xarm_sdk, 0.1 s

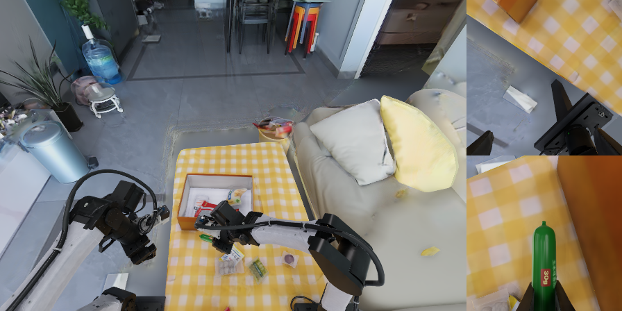R 218 45 63, 17 49 -86, 95 -31 1, 16. L 161 250 184, 11 -13 -99, -76 -65 0, 91. Camera -104 -21 859, 68 0 -73, 0 -100 0
right.set_servo_cartesian([217.5, 44.8, 62.9, 179.5, -31.0, 72.3])
right.set_gripper_position(144)
left.set_servo_cartesian([161.2, 249.8, 184.0, -179.8, -9.6, -49.8])
left.set_gripper_position(846)

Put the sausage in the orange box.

right.set_servo_cartesian([217.6, 46.0, 67.3, 179.4, -31.6, 72.4])
right.set_gripper_position(121)
left.set_servo_cartesian([161.2, 249.8, 184.1, -179.7, -9.7, -49.9])
left.set_gripper_position(850)
